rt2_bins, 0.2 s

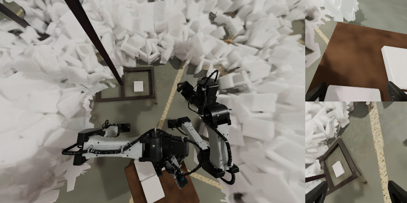R 225 -229 274, 64 10 -76, -49 -71 -51, 93. L -173 -89 319, -85 -22 -48, -34 93 17, 93. Camera 74 -6 772, 17 -5 -98, -8 -100 4

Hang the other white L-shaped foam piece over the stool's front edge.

0 128 128 128 128 128 128 0 126 133 128 129 127 127 0
